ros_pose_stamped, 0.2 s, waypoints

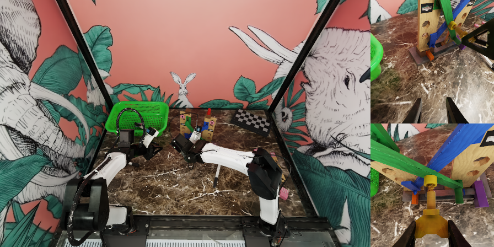R 353 12 139, 73 -9 -68, -27 -95 -16, 39. L 329 187 150, 47 -70 -54, -74 -65 18, 32. Camera -122 54 879, 64 0 -77, 1 -100 1
right_pose: {position: {x: 0.3530, y: 0.0124, z: 0.1385}, orientation: {x: -0.902, y: 0.158, z: -0.402, w: 0.019}}
right_gripper: {position: 0.0393}
left_pose: {position: {x: 0.3292, y: 0.1873, z: 0.1496}, orientation: {x: 0.815, y: -0.324, z: 0.398, w: 0.269}}
left_gripper: {position: 0.0316}

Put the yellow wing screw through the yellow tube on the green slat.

right_pose: {position: {x: 0.3550, y: 0.0140, z: 0.1373}, orientation: {x: -0.901, y: 0.159, z: -0.402, w: 0.026}}
right_gripper: {position: 0.0000}
left_pose: {position: {x: 0.3289, y: 0.1872, z: 0.1495}, orientation: {x: 0.815, y: -0.324, z: 0.397, w: 0.270}}
left_gripper: {position: 0.0321}
